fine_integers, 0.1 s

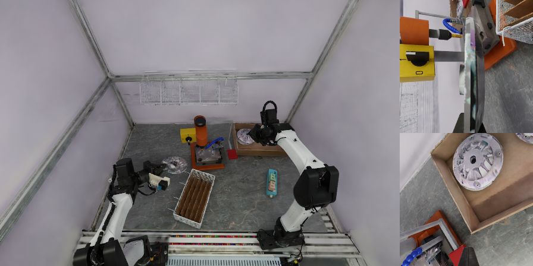R 449 -279 193, 56 9 -82, -58 -67 -46, 0. L 321 203 191, 58 -73 -36, -35 18 -92, 6. Camera -93 58 882, 66 -5 -75, -10 -99 -2
44856,-27922,19336,-25172,10669,-7251,0,32094,20315,19111,-9610,21763,-15726,575

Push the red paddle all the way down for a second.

41016,-20835,16089,-25707,13221,-2662,0,34932,20684,19608,-5898,20911,-17818,0
